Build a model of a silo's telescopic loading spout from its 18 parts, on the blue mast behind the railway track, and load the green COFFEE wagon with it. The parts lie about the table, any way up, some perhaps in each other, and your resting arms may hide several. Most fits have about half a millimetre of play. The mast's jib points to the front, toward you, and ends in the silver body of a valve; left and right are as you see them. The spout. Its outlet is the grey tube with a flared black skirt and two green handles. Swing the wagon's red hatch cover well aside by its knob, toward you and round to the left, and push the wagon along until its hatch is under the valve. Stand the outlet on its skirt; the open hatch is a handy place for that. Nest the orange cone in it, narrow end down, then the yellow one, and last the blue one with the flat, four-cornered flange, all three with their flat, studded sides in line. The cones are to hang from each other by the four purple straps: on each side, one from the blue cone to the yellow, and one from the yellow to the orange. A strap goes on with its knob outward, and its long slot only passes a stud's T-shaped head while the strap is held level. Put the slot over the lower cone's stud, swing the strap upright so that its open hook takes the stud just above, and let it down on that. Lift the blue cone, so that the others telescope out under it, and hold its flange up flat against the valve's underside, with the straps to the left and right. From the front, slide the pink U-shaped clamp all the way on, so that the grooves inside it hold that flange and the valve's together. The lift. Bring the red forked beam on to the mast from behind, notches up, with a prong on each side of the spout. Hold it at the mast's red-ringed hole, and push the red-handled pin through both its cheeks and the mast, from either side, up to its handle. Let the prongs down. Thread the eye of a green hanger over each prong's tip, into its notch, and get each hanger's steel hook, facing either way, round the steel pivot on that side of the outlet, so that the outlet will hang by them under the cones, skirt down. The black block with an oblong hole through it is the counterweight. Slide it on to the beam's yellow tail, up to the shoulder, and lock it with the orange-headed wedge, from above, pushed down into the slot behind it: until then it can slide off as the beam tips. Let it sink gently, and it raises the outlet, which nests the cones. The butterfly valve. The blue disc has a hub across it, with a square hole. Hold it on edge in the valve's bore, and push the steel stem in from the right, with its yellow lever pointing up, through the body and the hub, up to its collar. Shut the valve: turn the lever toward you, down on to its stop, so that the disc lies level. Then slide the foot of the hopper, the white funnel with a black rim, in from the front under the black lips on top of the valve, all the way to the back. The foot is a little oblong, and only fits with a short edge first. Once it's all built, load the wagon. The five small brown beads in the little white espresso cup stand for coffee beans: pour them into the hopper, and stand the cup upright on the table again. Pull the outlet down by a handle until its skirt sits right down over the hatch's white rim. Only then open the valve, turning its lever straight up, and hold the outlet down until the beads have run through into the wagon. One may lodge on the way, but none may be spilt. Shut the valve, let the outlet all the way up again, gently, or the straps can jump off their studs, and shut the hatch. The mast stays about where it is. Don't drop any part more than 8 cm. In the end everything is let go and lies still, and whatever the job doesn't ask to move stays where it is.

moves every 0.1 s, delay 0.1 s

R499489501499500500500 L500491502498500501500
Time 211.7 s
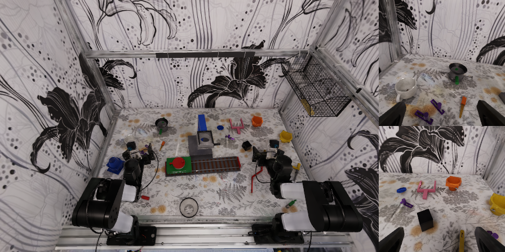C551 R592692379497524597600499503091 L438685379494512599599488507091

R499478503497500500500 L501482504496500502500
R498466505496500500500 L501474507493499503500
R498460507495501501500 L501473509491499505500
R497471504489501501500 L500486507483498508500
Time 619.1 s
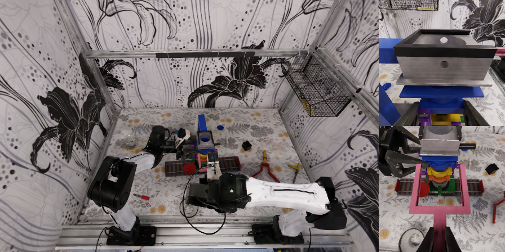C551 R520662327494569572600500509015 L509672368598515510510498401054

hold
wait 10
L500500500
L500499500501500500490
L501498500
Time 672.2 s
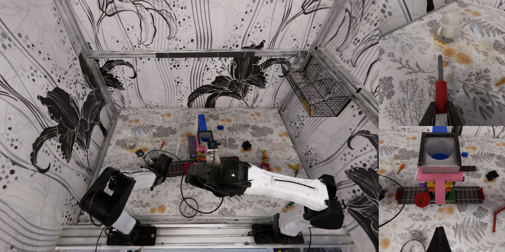C551 R519658336493570571600500509000 L439708365445556562573497568015

L499500498
hold
hold
L501498502
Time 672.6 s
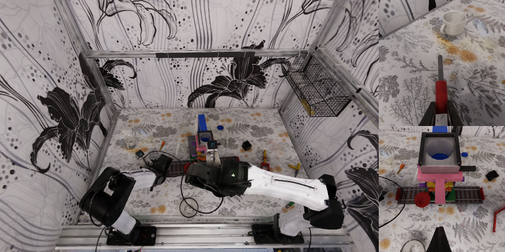C551 R519658336493570571600500509000 L439709364444557560573500568015

L501498502
L501498502
hold
hold
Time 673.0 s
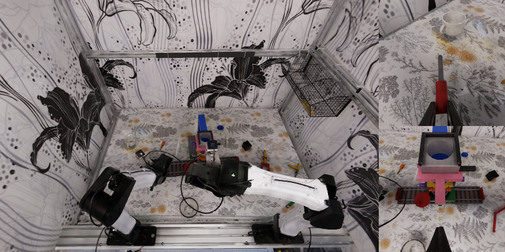C551 R519658336493570571600500509000 L439709364444557560573500568015

R513507502493497496514
R526514504487493492506
R538520504482490490500
R542519500479487491500
R527512495483488495500
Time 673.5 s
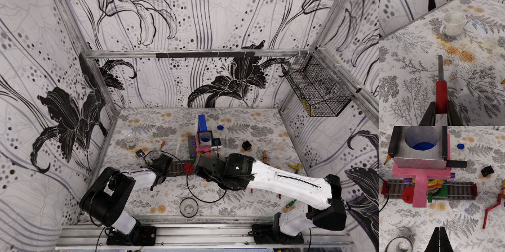C551 R527663339498578563599494511002 L439709364444557560573500568015

R525514493483486496500
R528519493482486496500
R527518494483487497500
R529516495484488500505
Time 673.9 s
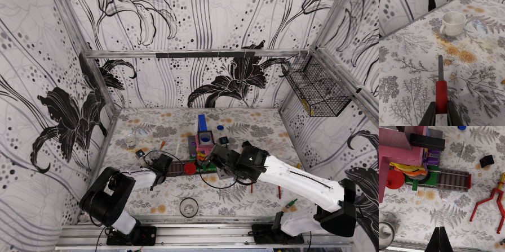C551 R539668339498588548597491520002 L439709364444557560573500568015

R528516494484486501505
R533520494483486502505
R533520496485487504500
R531520496486487506500
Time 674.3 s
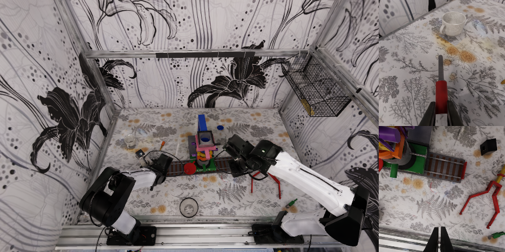C551 R551674340497594533596493527005 L439709364444557560573500568015

R529519496487487508500
R517512497492488507500
R516513497494489509500
R518514498495489510500
